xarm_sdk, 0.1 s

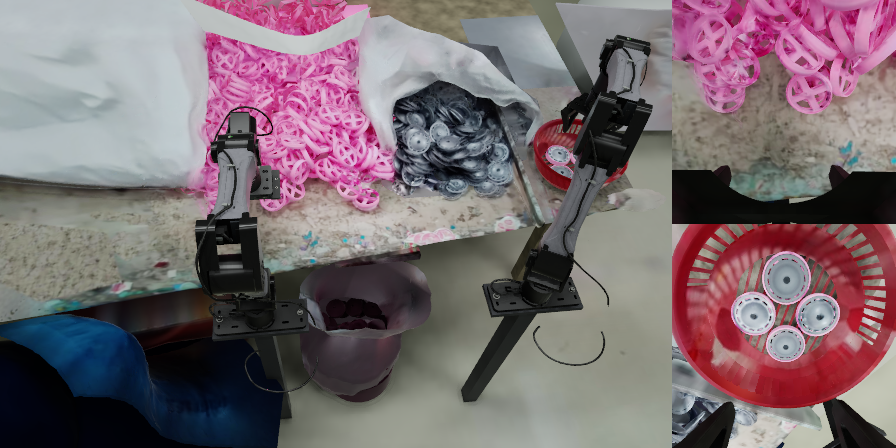R 350 -501 144, 0 0 -100, -82 -57 0, 79. L 239 310 139, 33 1 -94, 0 -100 -1, 84. Camera -520 193 1064, 58 -6 -81, -9 -100 0
right.set_servo_cartesian([349.6, -500.8, 143.8, 179.9, -0.1, -55.1])
right.set_gripper_position(730)
left.set_servo_cartesian([239.5, 310.1, 138.8, -179.6, -19.1, -0.1])
left.set_gripper_position(778)

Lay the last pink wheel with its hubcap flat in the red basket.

right.set_servo_cartesian([343.5, -495.3, 151.8, 179.6, 1.2, -55.1])
right.set_gripper_position(727)
left.set_servo_cartesian([239.5, 310.1, 138.8, -179.5, -19.2, 0.0])
left.set_gripper_position(785)
